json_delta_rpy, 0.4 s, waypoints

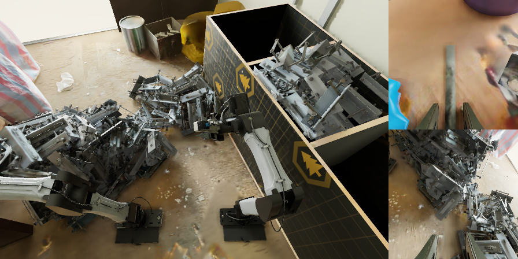R 255 -32 326, 16 84 -51, 89 10 44, 33. L 34 738 307, 21 70 -69, 96 -28 1, 29. Camera -166 0 964, 56 -2 -83, -2 -100 1

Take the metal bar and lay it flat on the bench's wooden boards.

{"right": {"position": {"x": 0.0, "y": 0.1, "z": 0.0}, "grip": 0.37}, "left": {"position": {"x": 0.1, "y": -3.7, "z": 14.6}, "rotation": {"roll": 1.4, "pitch": -0.4, "yaw": -0.1}, "grip": 0.33}}
